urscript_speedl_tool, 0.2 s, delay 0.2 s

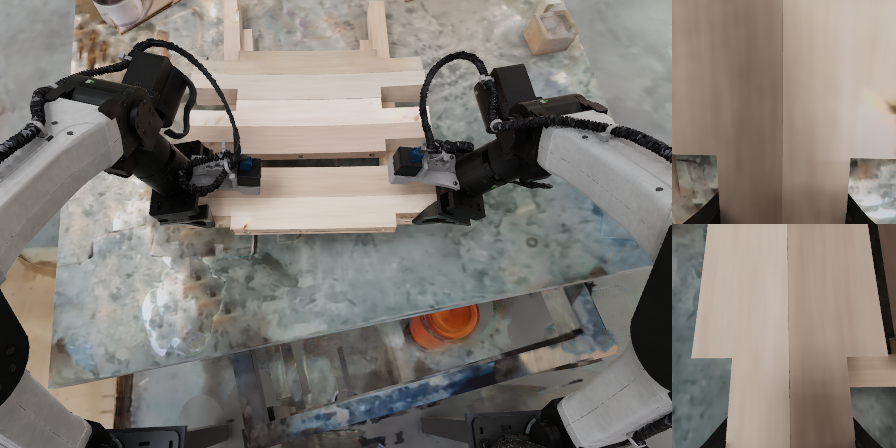R 139 639 285, -58 81 -3, -3 2 100, 56. L -169 637 276, 28 96 -1, 3 -2 -100, 56. Camera 723, 2 93 36, 100 -3 0

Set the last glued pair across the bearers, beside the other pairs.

speedl(in_tool([-0.005, 0.015, 0.006, 0.00, 0.00, 0.00]), a=5) # right
rq_move(137) # right
speedl(in_tool([0.000, -0.014, 0.005, 0.00, 0.00, 0.00]), a=5) # left
rq_move(137) # left
